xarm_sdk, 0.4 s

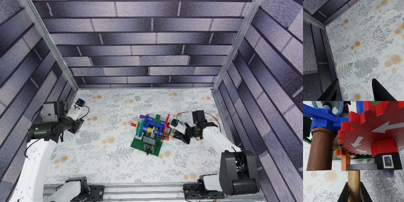R 269 -185 110, 22 64 -73, 93 -38 -5, 17. L 285 335 272, 67 7 -74, -35 -85 -40, 56. Camera -115 -36 903, 63 -1 -78, -2 -100 0
right.set_servo_cartesian([268.7, -184.7, 110.4, -176.5, -42.6, 65.6])
right.set_gripper_position(156)
left.set_servo_cartesian([284.9, 335.4, 272.3, -152.0, -32.8, -38.4])
left.set_gripper_position(500)

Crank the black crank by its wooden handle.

right.set_servo_cartesian([276.6, -189.0, 97.4, -179.3, -41.8, 68.0])
right.set_gripper_position(0)
left.set_servo_cartesian([284.9, 335.3, 272.3, -152.1, -32.8, -38.3])
left.set_gripper_position(497)
